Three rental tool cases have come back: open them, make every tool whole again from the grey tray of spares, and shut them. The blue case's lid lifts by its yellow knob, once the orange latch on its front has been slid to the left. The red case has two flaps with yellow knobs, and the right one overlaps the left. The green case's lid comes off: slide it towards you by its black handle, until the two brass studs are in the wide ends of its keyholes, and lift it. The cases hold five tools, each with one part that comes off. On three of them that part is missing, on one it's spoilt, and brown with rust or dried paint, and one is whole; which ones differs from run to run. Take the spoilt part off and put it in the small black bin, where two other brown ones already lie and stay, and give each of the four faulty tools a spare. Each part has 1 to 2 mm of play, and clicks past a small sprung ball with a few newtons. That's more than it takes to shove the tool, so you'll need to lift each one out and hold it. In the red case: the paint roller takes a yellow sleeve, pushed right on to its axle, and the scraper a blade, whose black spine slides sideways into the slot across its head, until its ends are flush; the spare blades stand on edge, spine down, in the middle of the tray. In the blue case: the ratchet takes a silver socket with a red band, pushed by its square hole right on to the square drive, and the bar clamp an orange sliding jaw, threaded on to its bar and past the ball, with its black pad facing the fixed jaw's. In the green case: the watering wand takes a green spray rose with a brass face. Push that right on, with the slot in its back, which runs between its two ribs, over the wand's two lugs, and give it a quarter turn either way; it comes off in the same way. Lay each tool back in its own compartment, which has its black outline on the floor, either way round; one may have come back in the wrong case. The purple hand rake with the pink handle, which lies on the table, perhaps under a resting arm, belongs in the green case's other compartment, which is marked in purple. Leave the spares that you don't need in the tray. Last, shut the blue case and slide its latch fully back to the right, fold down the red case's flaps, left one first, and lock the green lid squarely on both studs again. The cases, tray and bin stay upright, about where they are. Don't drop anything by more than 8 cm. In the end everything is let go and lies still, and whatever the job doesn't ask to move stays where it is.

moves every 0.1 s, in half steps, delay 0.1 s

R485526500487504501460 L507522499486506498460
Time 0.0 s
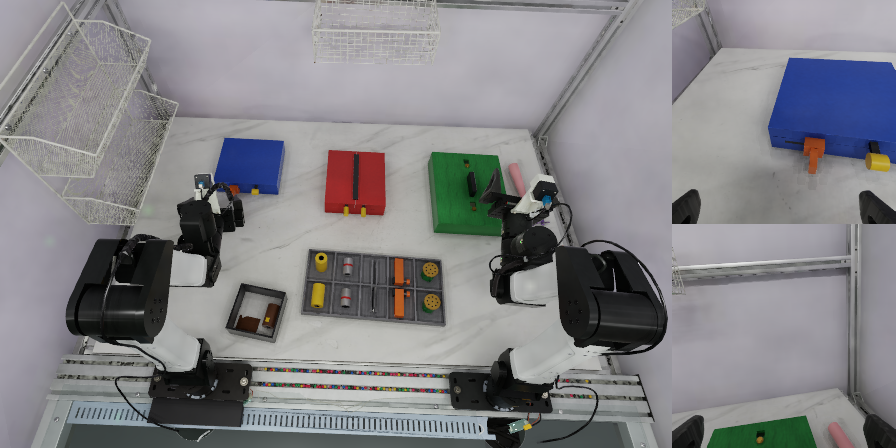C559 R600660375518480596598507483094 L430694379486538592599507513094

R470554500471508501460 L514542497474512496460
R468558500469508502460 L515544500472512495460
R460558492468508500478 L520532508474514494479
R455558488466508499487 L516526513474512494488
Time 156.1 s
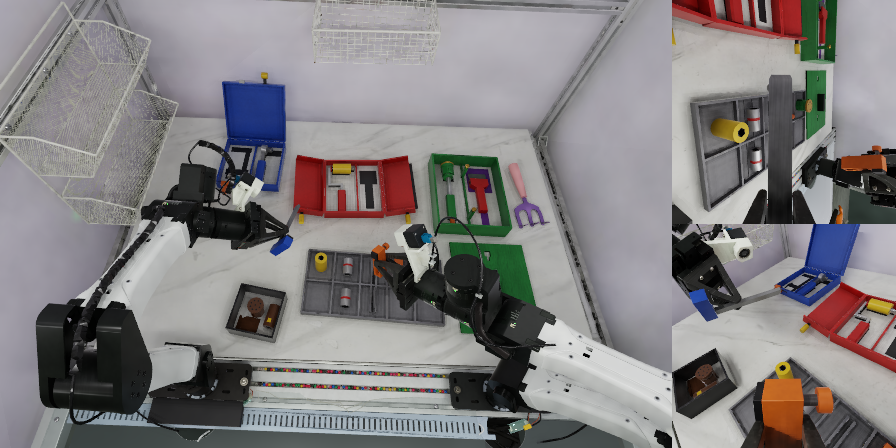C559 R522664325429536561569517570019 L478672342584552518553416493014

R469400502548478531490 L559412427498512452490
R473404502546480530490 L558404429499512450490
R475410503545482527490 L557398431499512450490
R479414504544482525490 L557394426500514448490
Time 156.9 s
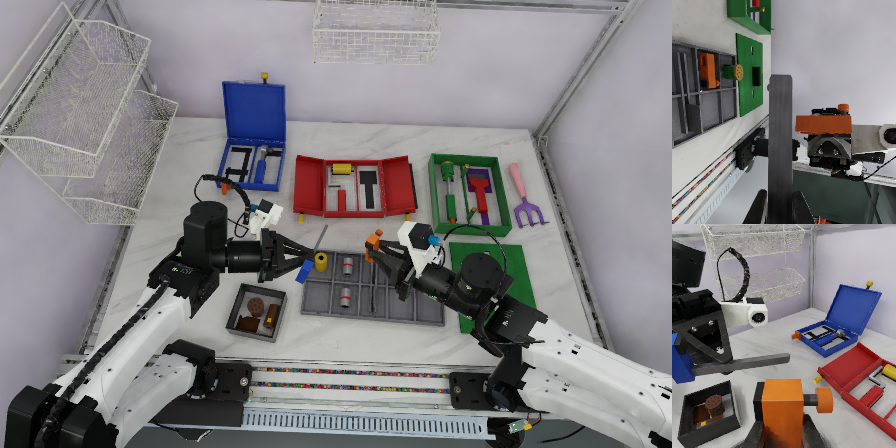C559 R518654326418512556557505582019 L493662323597523513523403502013

R487450499524492514490 L530418439513508464490
R486450492522494516490 L520428452512506470490
R484452487518494514490 L515442459510508476490
R482456486516494513490 L515458452508510480490
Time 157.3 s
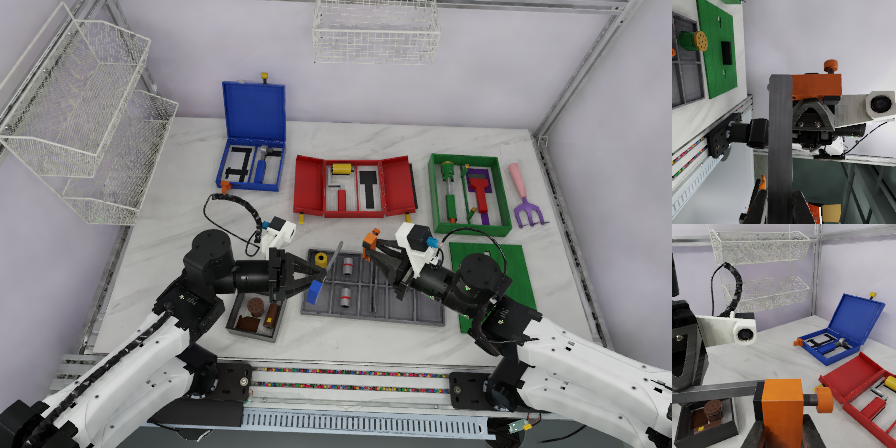C559 R517653326417508555555502583019 L499658313599511508511401502013

R484458487514496512490 L514460450508512482490
R486460492514498512490 L511458459510510482490
R490460494514500514490 L507454466511508483490
R493460497514500514490 L504456469511508483490
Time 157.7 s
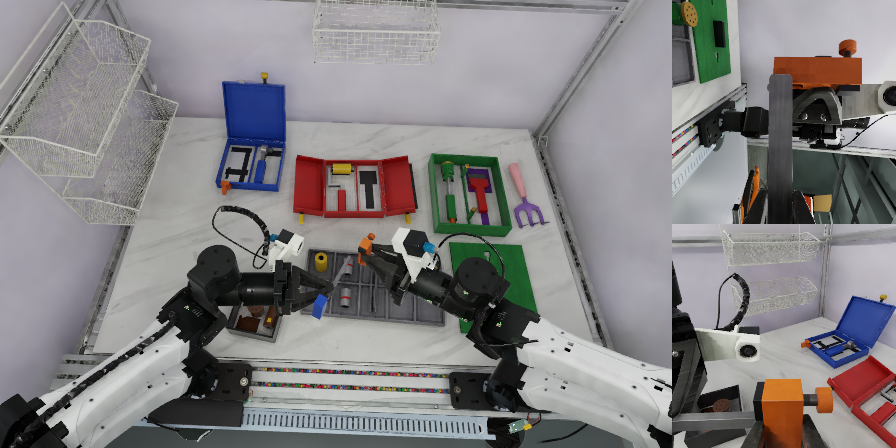C559 R515653323415508552553502585019 L502660307600508503508400505013

R493460497514500514490 L503456471513508484490
R494460500512500514490 L503458473513508484490
R494460500512500514490 L503456473513508484490
R496460500512502512490 L503456473513508484490
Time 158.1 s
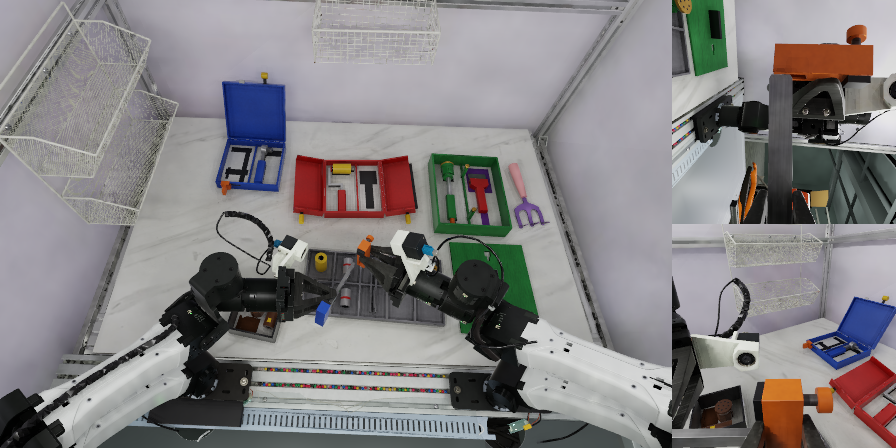C559 R514653323415507552552502585019 L503660304600507501507400506013

R495460502512502512490 L499456476513506484490
R495460502512500512490 L497454481512506486490
R497460503512500514490 L495454485512504486490
R496462500512500514490 L496454488514506486490
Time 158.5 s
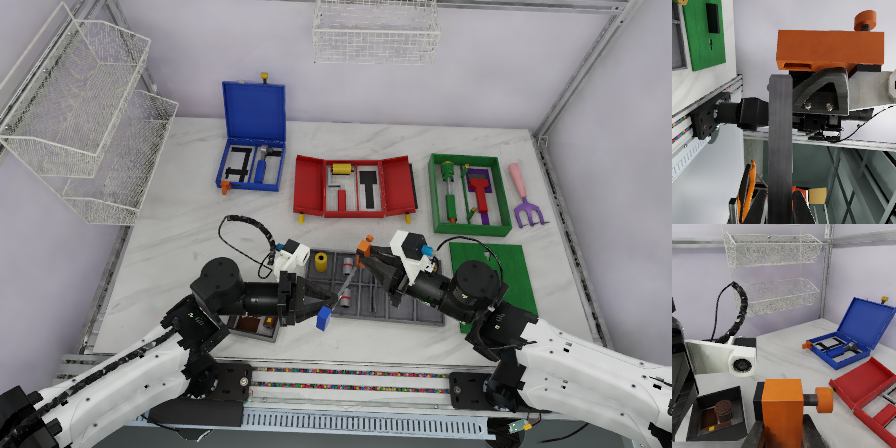C559 R514653323415507552552501585019 L504660303600506500506400506014

R497464501511500511490 L496454488514506486490
R498472499508500508490 L497456486514506486490
R500482500505500504490 L496458488512504488490
R500488500 L498466490510504491490
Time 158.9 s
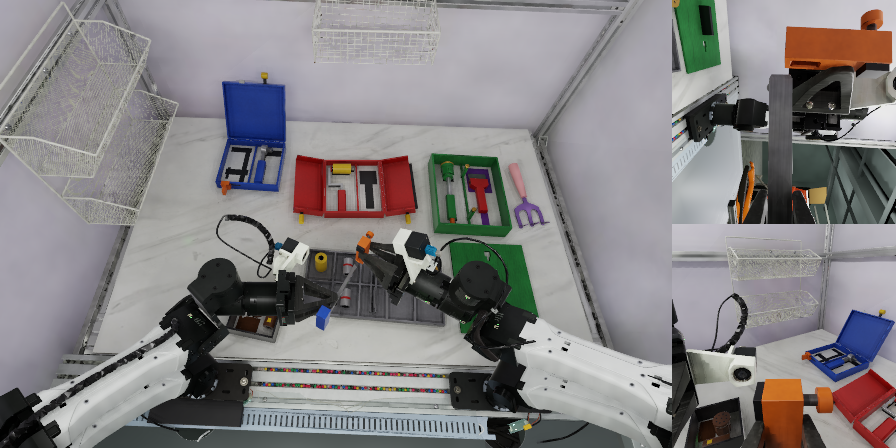C559 R514650323415501552552500585019 L503658302600503501503400503014

R500492500 L499478491506504496490
R500494500 L502488496
R500494500 L501490498
R500496500 L500496500
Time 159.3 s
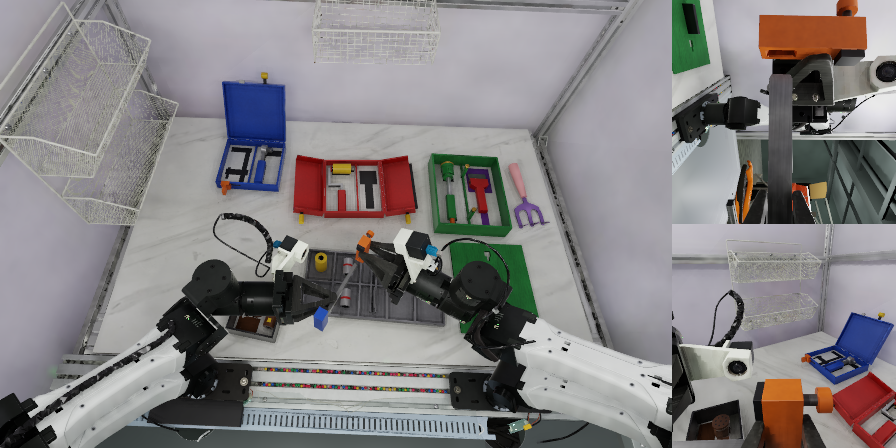C559 R514649323415500552552500585019 L503655301600500499500400500014

R500496500 L500500500
hold
L501504503
hold
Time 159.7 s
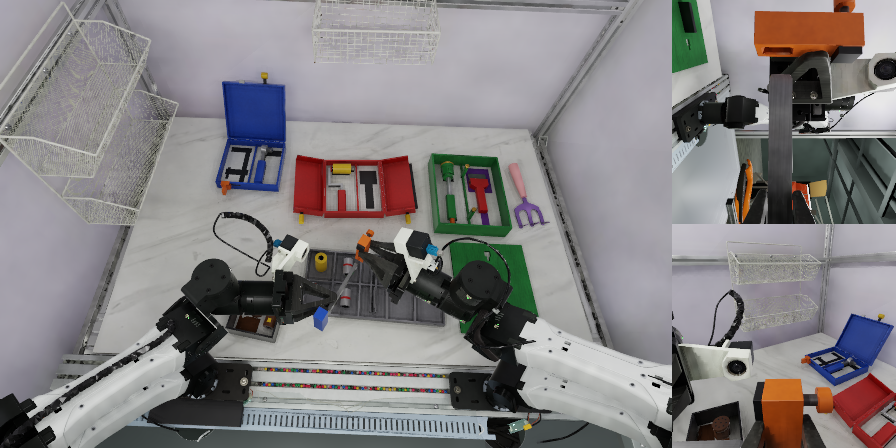C559 R513648323415500552552500585019 L503654301600500499500400500014

hold
hold
R498502495
R498502490500498500490
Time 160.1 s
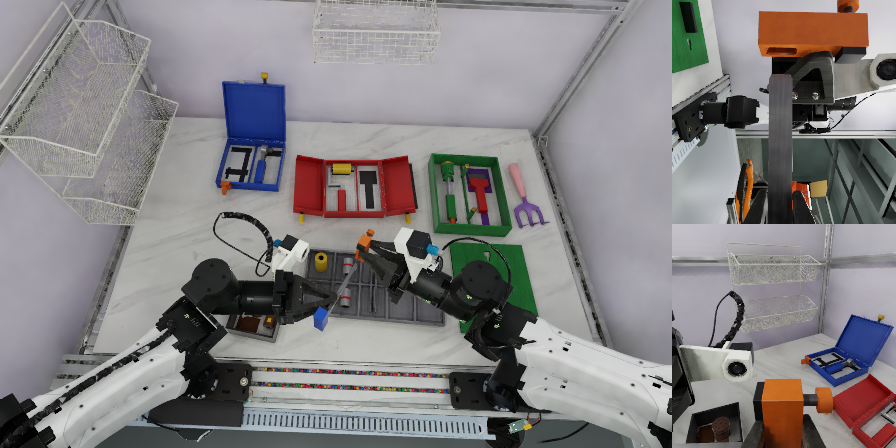C559 R513648323415499552552499585019 L503655301600500499500400500014

R495504485500496500490
R493506486498494499490
R493508486
R491510485498494499490
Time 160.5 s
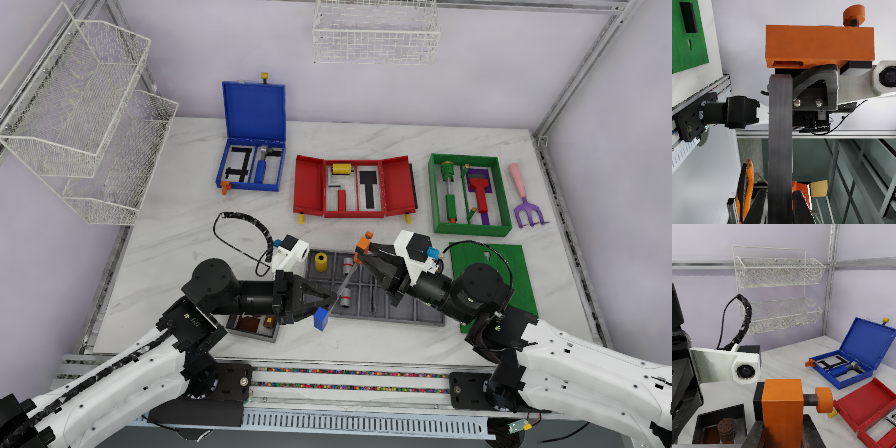C559 R513647321414498551551499586019 L503655301600500499500400500014

R489510485498494499490
R491510485498494499490
R492510488
R493510491
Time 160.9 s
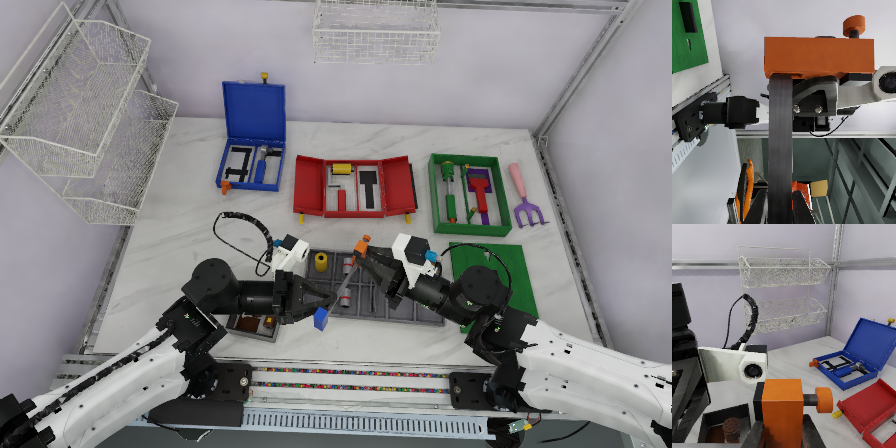C559 R512647320413498550550499587019 L503654301600500499500400499014

R493510491
R493510491
R493510491499494497490
R493510491498494499490
R493510491498494499490
R495510491
R495510491
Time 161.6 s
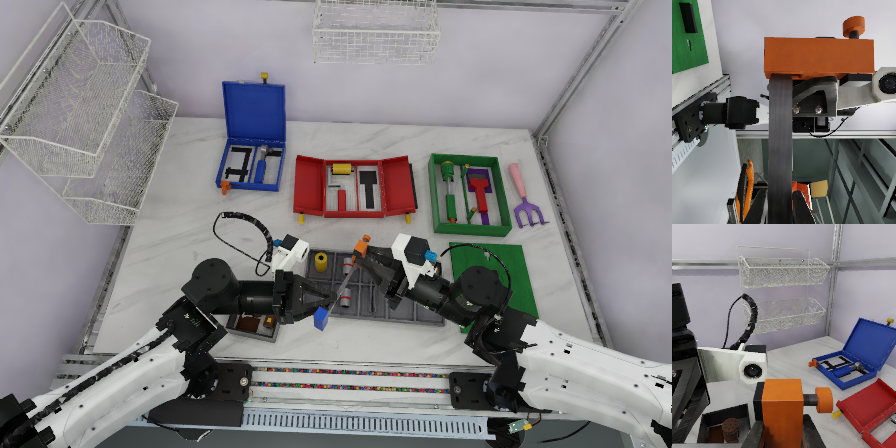C559 R512647320413498550550499587019 L503654301600500499500400499014

R495508491
R495508491
R495508491
R497506492
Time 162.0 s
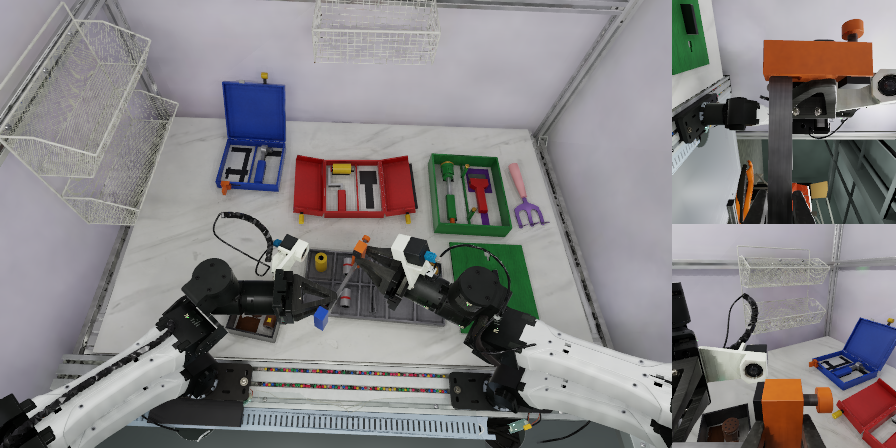C559 R512648319413498550550499587019 L503655302600500499500400500014

R497506492
R499504497
R505500509
R505500509
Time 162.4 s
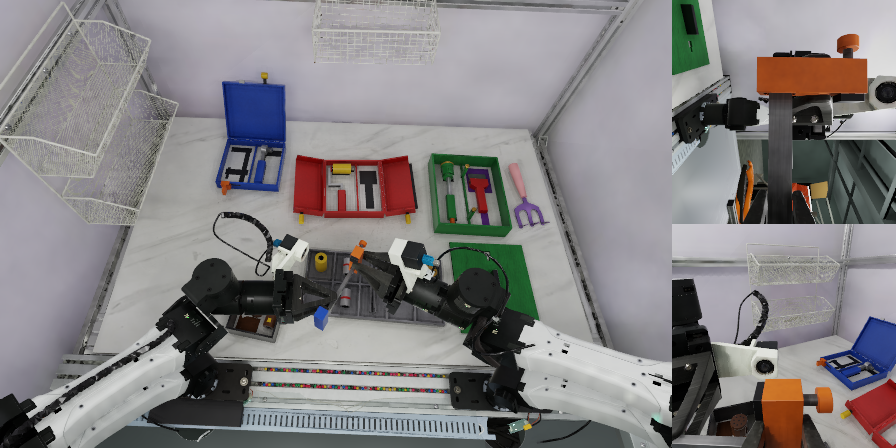C559 R510648317411499546546499589019 L503655302600500499500400500014

R506500507
R506500507
R504500506
R504500506
R504500506
R504500506
R504500506
R505496504499510502490
R505494504499516502490
R501496498499518502490
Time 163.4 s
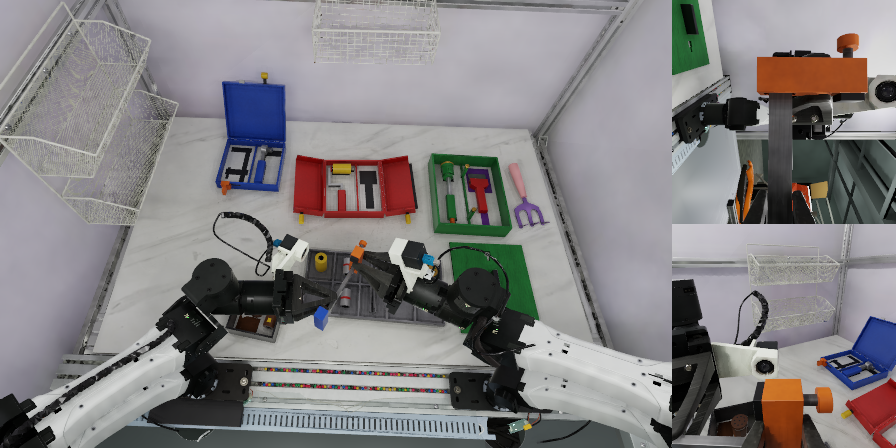C559 R510648317412499547547500588019 L503654301600500499500400499014

R497500492499514502490
R493502486500508500490
R489502480
R486504477500496500490
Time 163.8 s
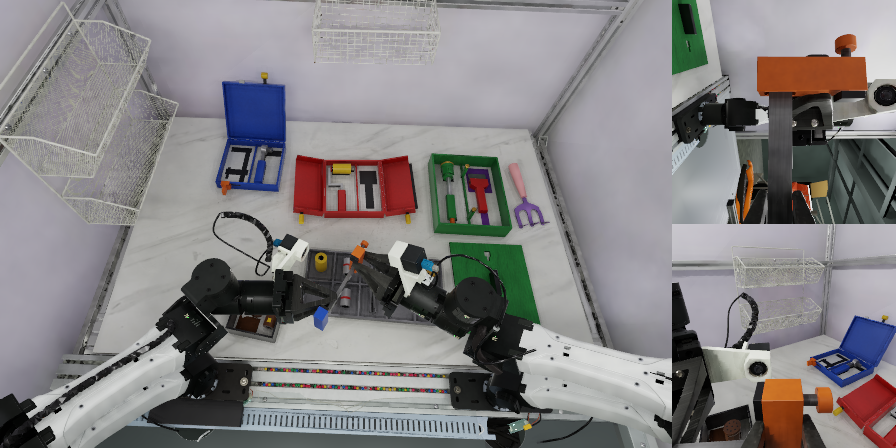C559 R511648317416498554554501584019 L503654301600500499500400499014

R484504472500490500490
R479504467501486498490
R477502462501484498490
R475502461501482498490
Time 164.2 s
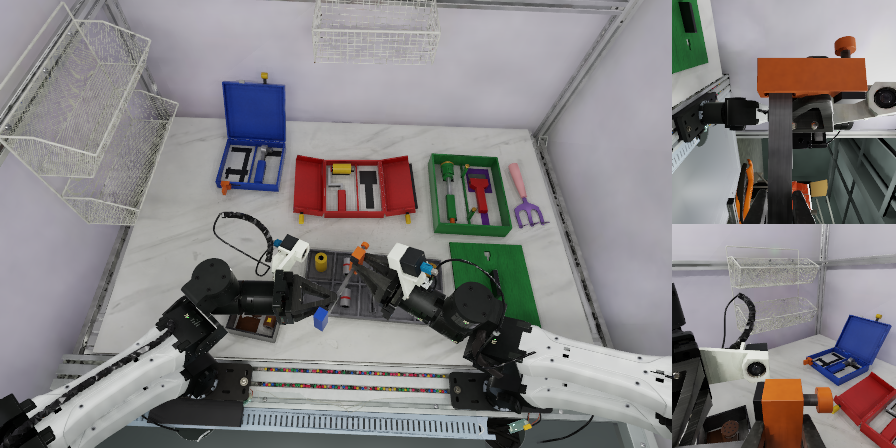C559 R510648316417498556556501583019 L503654301600500499500400499014

R480502470501486498490
R485502479501488498490
R488502486501492498490
R493502495
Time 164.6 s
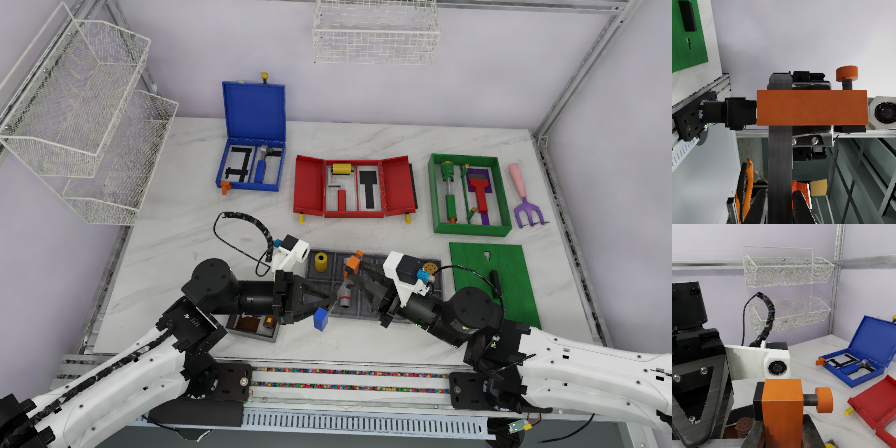C559 R508648313414498551551501586019 L503654301600500498500400500014

R495502496
R495502496
R495500496
hold
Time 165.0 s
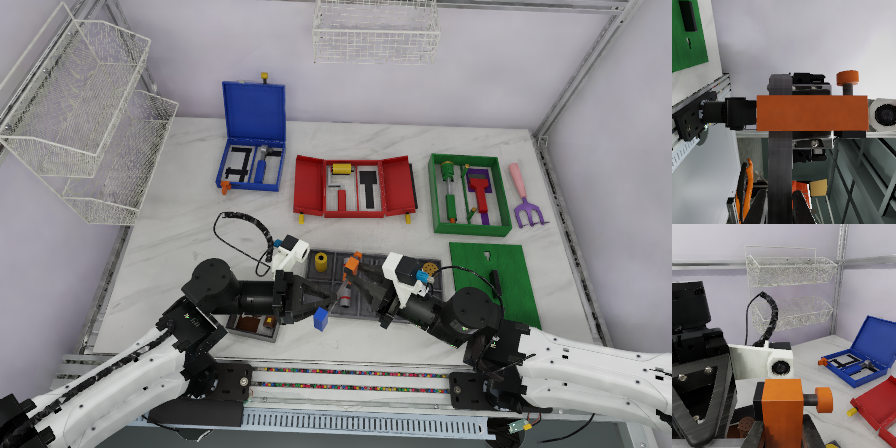C559 R508648312414498550550501586019 L503654301600500498500400500014

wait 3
R497498497501498498490
R495498491501496498490
R497500492
R498500495
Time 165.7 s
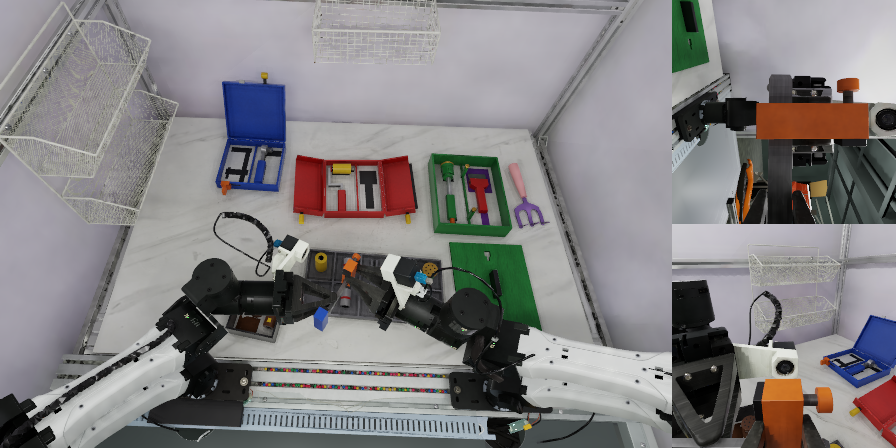C559 R507648311413498549549501587019 L503655301600500499500400500014

hold
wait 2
R500500500501498498514
R500500500501498498514
R502500501501500498513
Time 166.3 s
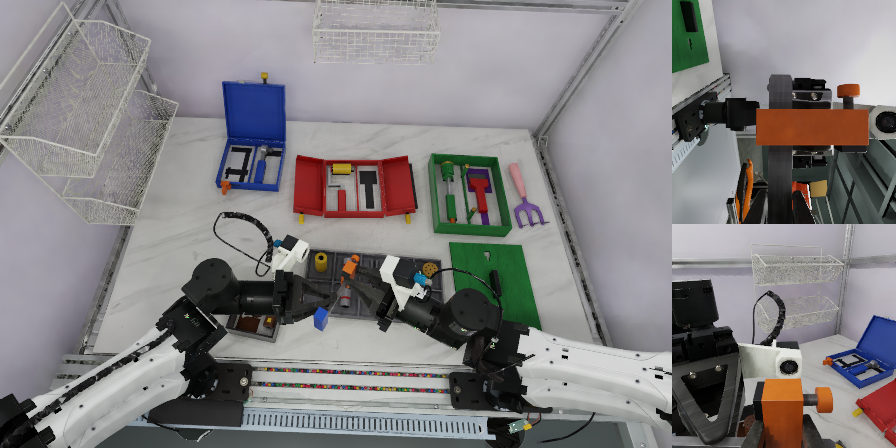C559 R507649310412499548548500588026 L503654301600500499500400500014

R503494503
R503492503
R503492503
R530494495501504509500
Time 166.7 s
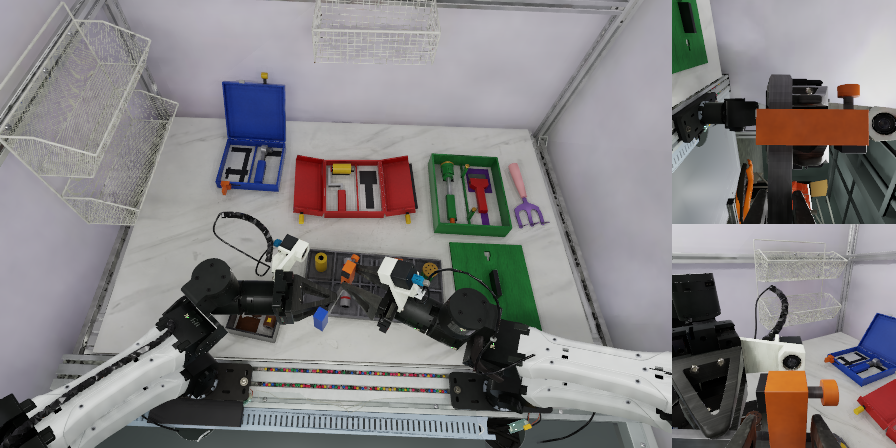C559 R507649310412500547547500588032 L503654301600500499500400499014

R556498486503508514500
R559522499492522510500 L484526508501506513490
R545552517480534500500 L466550519506512526490
R522556526478530495500 L470548516504512526490
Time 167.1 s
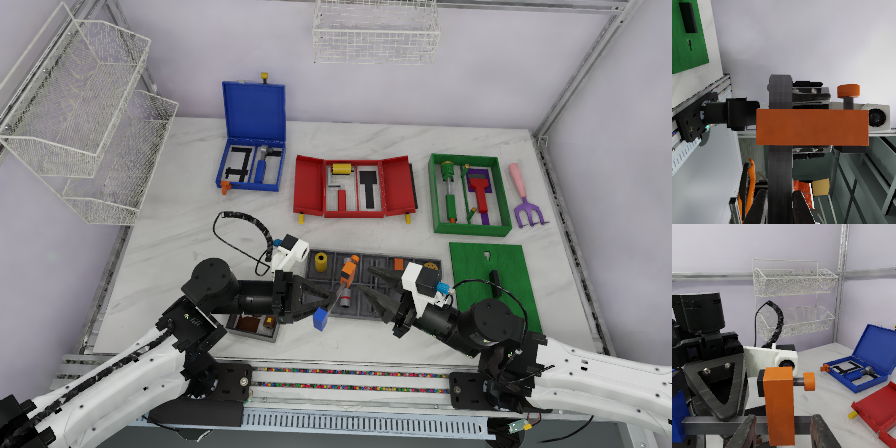C559 R513646308414492550550502587032 L502656302600502499502400498013

R514574530472532488500 L467542521506510526490
R512574529470534490500 L466540525510508528490
R510570522469534491500 L460538540512502529490
R512566524471534492500 L457534551512498529490
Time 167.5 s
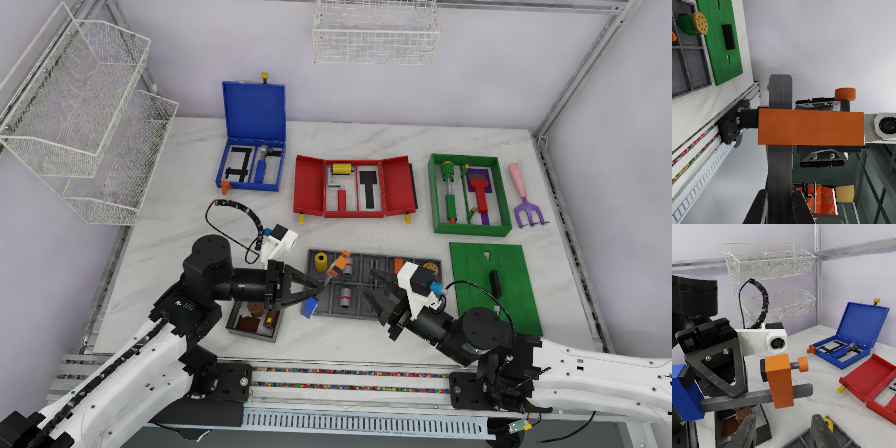C559 R514653310420502560560509579032 L497662310599515502515401492013

R512558524472534495500 L456532549510502528490
R510550524472534495500 L454526553508502527490
R508532518478528500500 L464516535506504522490
R508534516477528499500 L464518530504502521490
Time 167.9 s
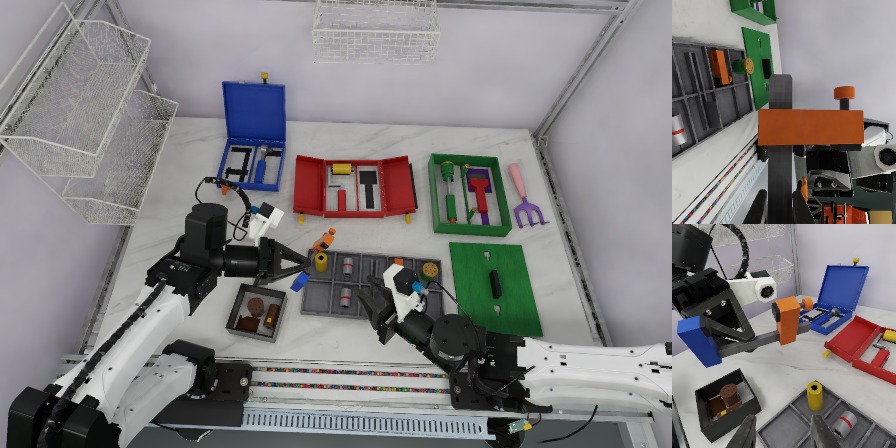C559 R513663312429517569571514569032 L490666323595530509531406487014

R509544515476530496500 L462522534503500523490
R507552514474532494500 L456528553502494527490
R510544513480526496500 L466526540500494522490
R514542514481526494500 L465524537499496523490
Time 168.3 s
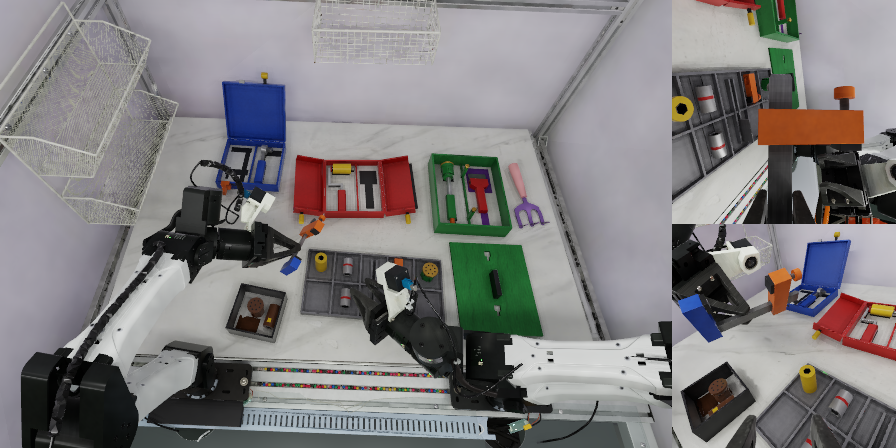C559 R513669313438527574578518560032 L484668333590540514542411483014

R514542514481528494500 L461524542501494524490
R507544514479528493500 L452524558502492527490
R509542510483524493500 L459524546499494523490
R513544510482526492500 L460524544499494523490
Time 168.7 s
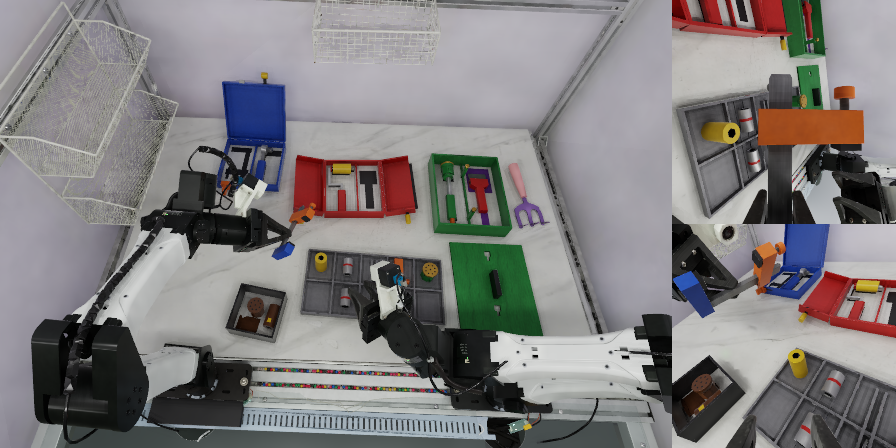C559 R512675315446536576584520550032 L478672342584551520554418481014

R513542510482526492500 L457524547499494523490
R511544511480528492500 L450524557500492526490
R513540510484524491500 L459520546498492521490
R515542511484526491500 L459522546500492522490
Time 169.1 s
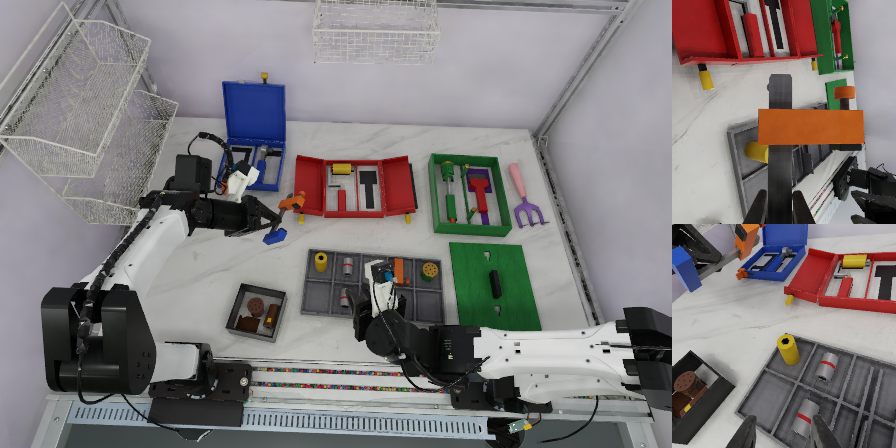C559 R512680316455546577589522540032 L472675353576560526565427480014

R517542511485528489500 L456524549499492523490
R515544515483532489500 L449526561501490524490
R518536514489528491500 L457520547500492520490
R521540513487528490500 L457520547500492522490
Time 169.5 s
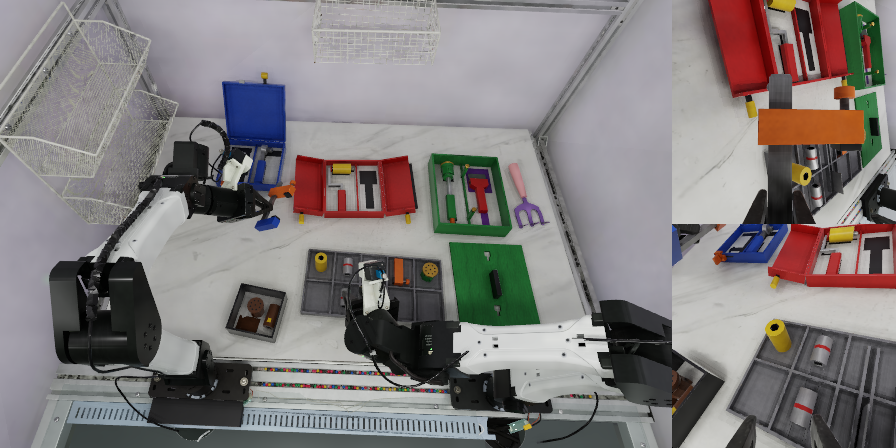C559 R510685316464555576593521529032 L466679362567568532574436480014

R522544514485528489500 L456520553502492522490
R516548513481530488500 L450520568504490526490
R518540510485524489500 L459520548501492518490
R517542507483522489500 L456520549502492520490
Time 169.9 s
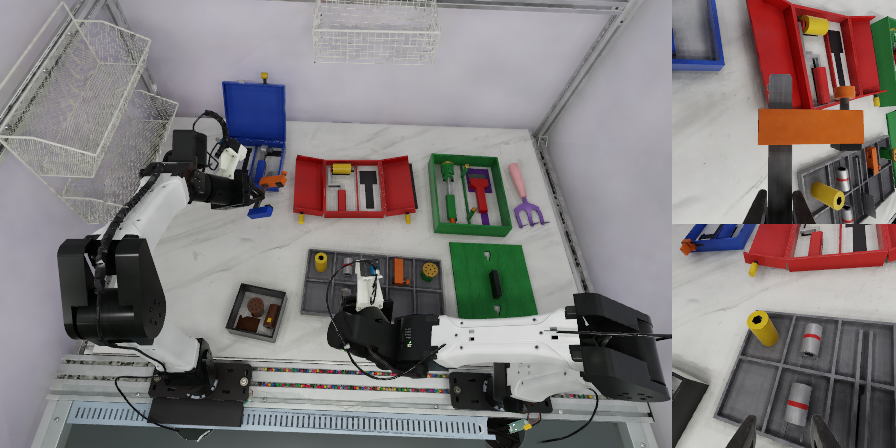C559 R510690318474562574597520517032 L460682372557574537582447480014

R519546506479524487500 L454518554503492523490
R514554508476528484500 L447520569504490526490
R517546505482522486500 L458516550503492519490
R514542508486520488500 L456520549502490520490
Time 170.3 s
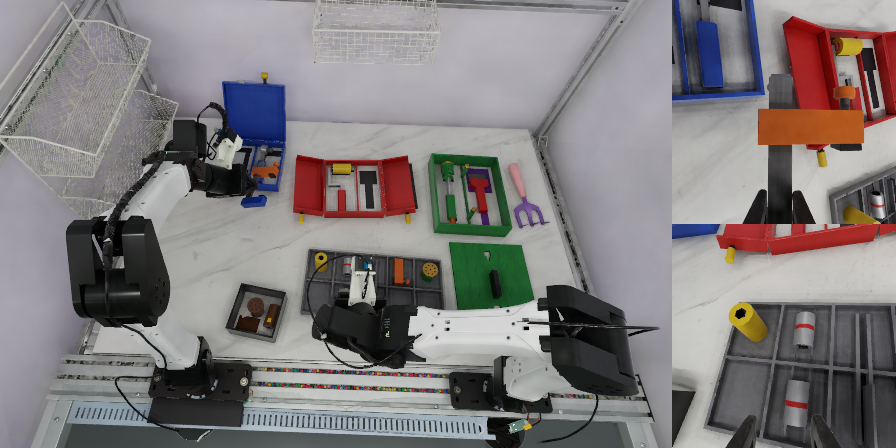C559 R509694320484569570598518505032 L454684382546578542588458481014

R510538513488518488500 L452522554503490523490
R496538520489520489500 L446524568504488526490
R503534514492516488500 L441526575506488528490
R513526505496510490500 L437526573506486528490
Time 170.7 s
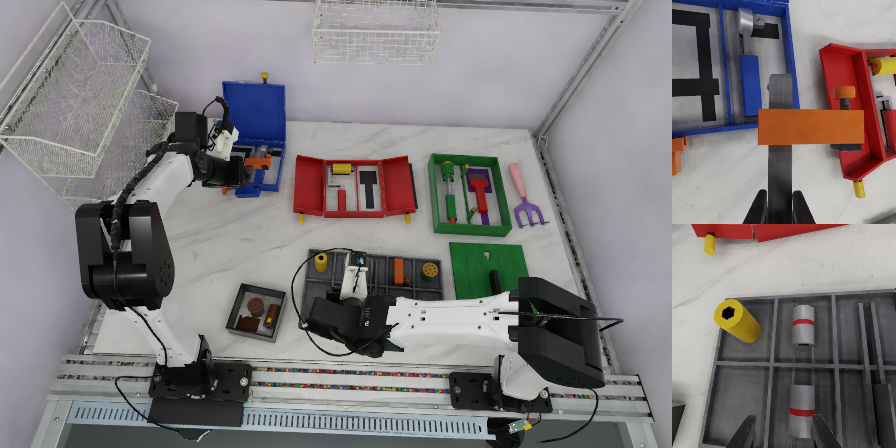C559 R507698322490574567599516497032 L448688391535581547594469483014

R522518500498506490500 L437524573507486529490
R522516500499506491500 L437524573507486529490
R521514502499506491500 L438524572507488529490
R521514502499506491500 L443522565506488528490
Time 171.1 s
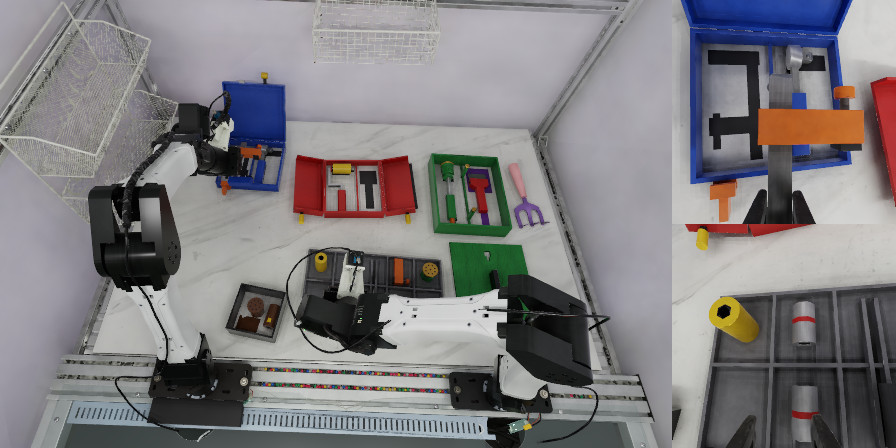C559 R506699322492575566599515495032 L440692403521582553598484486014

R516512502501504492500 L451518549503490523490
R512510503500502494500 L460516540502490516490
R508504501 L467516534500492511490
R506500502 L472518532499492508490
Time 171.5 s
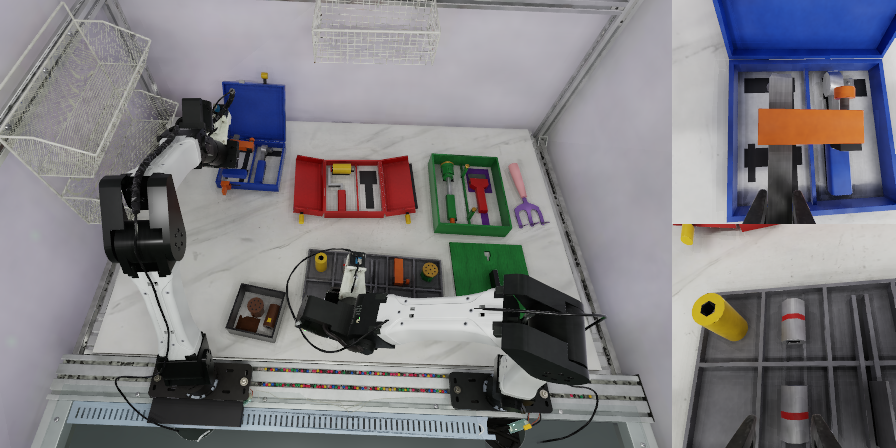C559 R508701322495576565599512493032 L435694411510582556599496489014

R504500502 L476518527498494506490
R504500502 L479518519497494503490
R504500502 L480516516497494503490
L480514516497494503490
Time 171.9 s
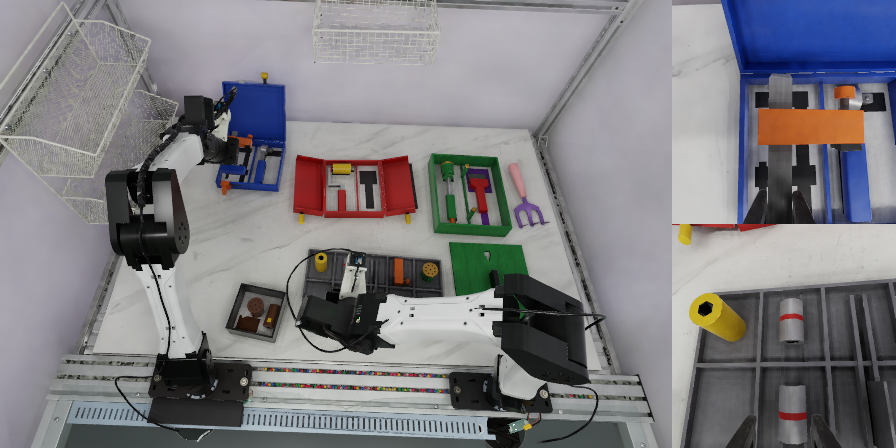C559 R508701322496576565599512493032 L433696415506582557599499490014

L480514516497494503490
L480514516497494501490
L484514508497494501490
L486512503
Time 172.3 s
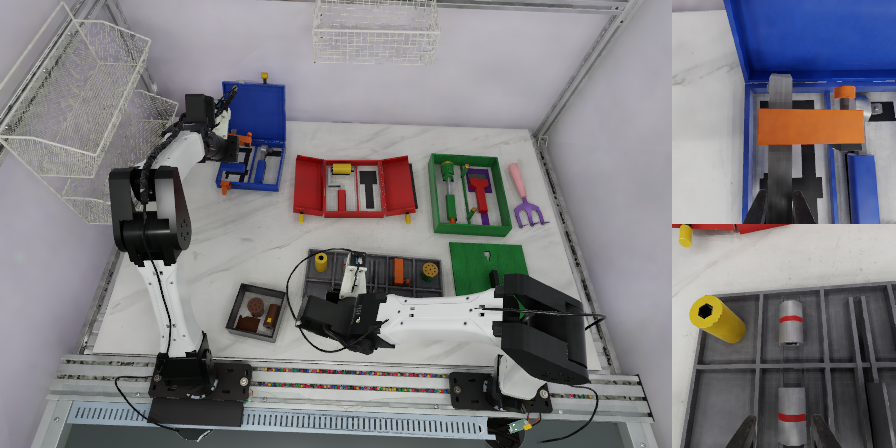C559 R509700322496575565599511493032 L432697418505582558600501491014

L487510501
L489510500
L489510500
L490510498
L490510498
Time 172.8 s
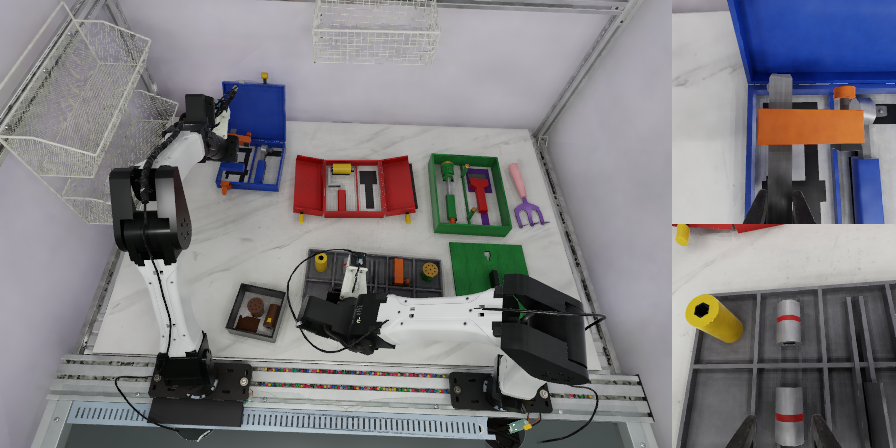C559 R509701322497576565599511493032 L432697418504581558600501491014

L493508497
L497504497
L500502496
L502502496
